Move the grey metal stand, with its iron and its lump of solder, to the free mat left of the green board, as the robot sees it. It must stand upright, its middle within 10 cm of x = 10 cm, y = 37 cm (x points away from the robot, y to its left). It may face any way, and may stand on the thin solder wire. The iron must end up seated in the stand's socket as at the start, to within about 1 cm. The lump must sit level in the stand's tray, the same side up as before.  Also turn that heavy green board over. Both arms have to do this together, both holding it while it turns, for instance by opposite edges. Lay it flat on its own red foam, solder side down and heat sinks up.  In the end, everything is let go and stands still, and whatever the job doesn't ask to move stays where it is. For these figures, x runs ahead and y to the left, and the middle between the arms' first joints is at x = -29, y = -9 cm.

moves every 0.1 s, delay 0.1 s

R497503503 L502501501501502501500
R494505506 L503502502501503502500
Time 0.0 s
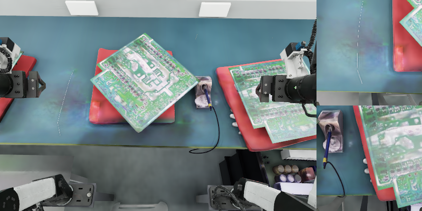C565 R580631322499590544600502498094 L402629325499587549600500502094

R486512516 L509505505503508504500
R480518525499500500500 L513507507505513506500
R477522532 L515506508507516508495
R478524535500503499500 L514502508510517509495
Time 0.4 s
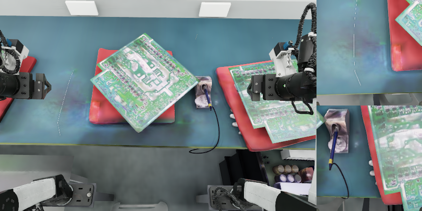C565 R575634325496590543600503502094 L405633326501588548600501497094

R480521533501504499500 L513499509511517509500
R480520534502505499500 L513499509511517509500
R480520535502505499500 L514500511510517509500
R480521535501505499500 L514501511510517509500
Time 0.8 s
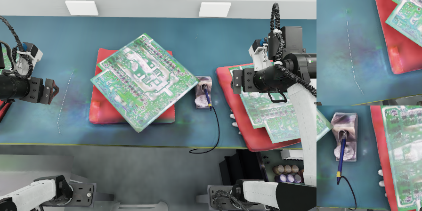C565 R566642335496592540600503504094 L410636328504585553597508479090

R479522534501505499500 L514501510511517510495
R479521534501504499500 L514500509511517510495
R478519534502504499500 L515499508512517510500
R478519535502504499500 L514498508512516509500
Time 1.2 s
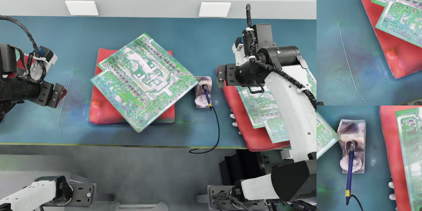C565 R559650343496592538600502503094 L415639330507583556593515466085

R478517537503504499500 L514500508512516509500
R478513537504503499500 L514499508512516509500
R481516533505503499500 L518501508513519510495
R485522528505503500500 L521502508515521511495
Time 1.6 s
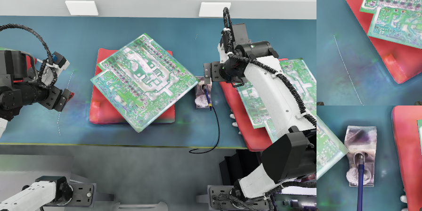C565 R550660353497594535600502504094 L421642331512579560584525451084

R491520520505504500500 L524503507516522512495
R497520513504504499500 L525502507517523512500
R499514508502503499500 L525500507518523512495
R499508507502502499500 L524500506519522512500
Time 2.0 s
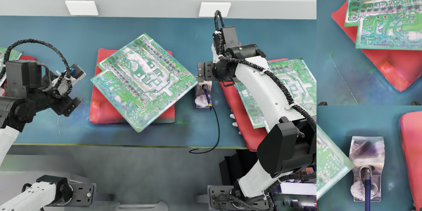C565 R548666357497593537600502502094 L429647331519575564568537437078

R499504506 L525501504520522512500
R500504504 L525500503520522512500
R500505502 L524500502521521512495
R500505501 L524499502521521511495
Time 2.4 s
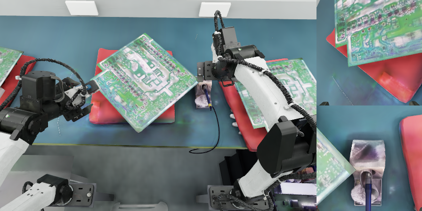C565 R547666358497592539600502502094 L437652330527569567548551429075

R500505501 L525500500521521511495
R500504501 L525499499522521511500
R501502501 L525499497522521510500
L524498495523520510500
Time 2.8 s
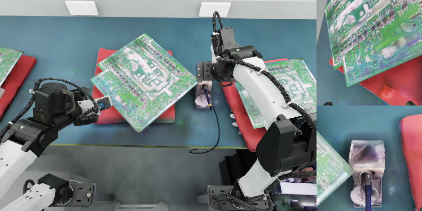C565 R547667359498592539600501501094 L446657328536563569526565428069

L524497494524520509494
L524498493524520509494
L523498492524519508494
L523498491524519508500
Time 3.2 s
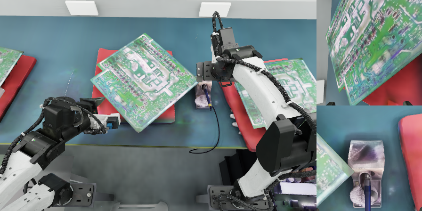C565 R547667359499592539600501501094 L452661324544556570506575435064

L521496490524518507500
L518494492523515506500
L515492494521513504500
L510488498516508502500
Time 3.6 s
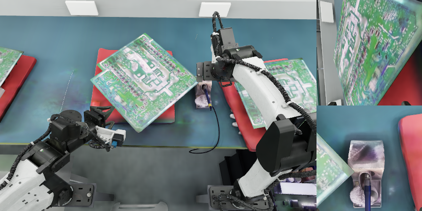C565 R547667359499592539600501501094 L459666318555549568486585450061

L508488499514507501495
L508489498513506501495
L508493496512506501500
L508494496511506501500
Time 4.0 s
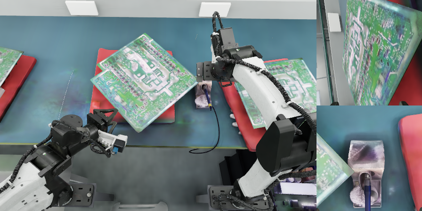C565 R547667359499592539600501501094 L462667316558544568480589459057

L506492498511505500500
L506492498510505500500
L506492497510505500500
L505491498509504500500
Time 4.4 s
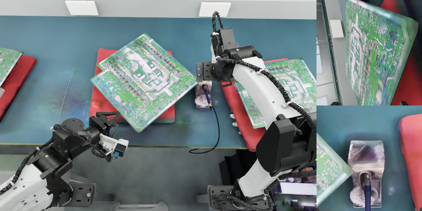C565 R547667359499592539600501501094 L463668315561542567476590464057

L504491499508502499500
L503490501506501498500
L502490501506501498500
L501491501505500498500
